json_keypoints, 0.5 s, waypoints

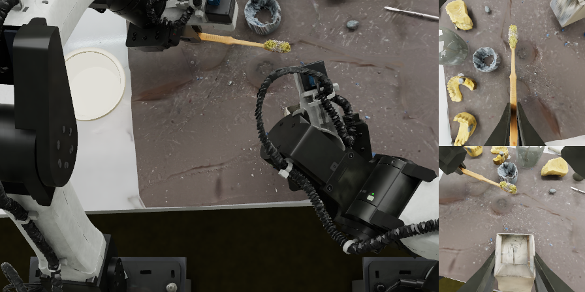R 200 -51 53, 60 15 -79, 24 -97 0, 51. L 338 105 50, -3 -50 -87, -98 17 -6, 10. Camera -2 10 836, 23 7 -97, 0 -100 -7
{"right": {"points": [127.8, -68.5, 147.4, 191.1, -16.3, 53.0, 208.1, -85.4, 52.9]}, "left": {"points": [341.8, 164.1, 154.1, 323.2, 107.2, 49.0, 352.6, 102.0, 50.8]}}

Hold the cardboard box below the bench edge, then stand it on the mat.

{"right": {"points": [91.8, -10.3, 155.6, 165.3, 28.2, 62.2, 169.6, -41.9, 63.1]}, "left": {"points": [350.2, 142.1, 157.8, 332.3, 89.8, 50.8, 351.1, 83.2, 52.7]}}
